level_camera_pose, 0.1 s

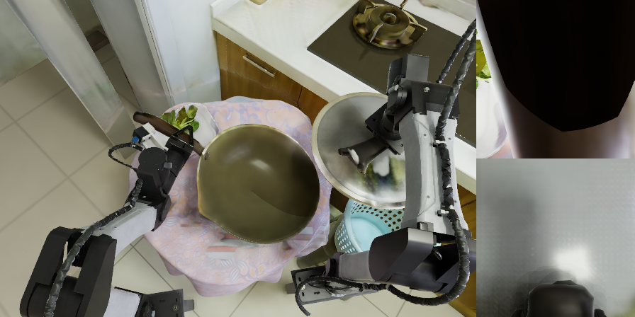R 346 610 338, 32 92 22, 58 -1 -81, 45. L -146 685 398, 27 23 94, 43 -90 9, 35. Camera 843, -1 91 42, 100 1 0
R586653334532592522558499419045 L463671350527523594543410509035

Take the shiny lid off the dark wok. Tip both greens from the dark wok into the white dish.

R576653334529593524569498427000 L462683344520526594528406520000
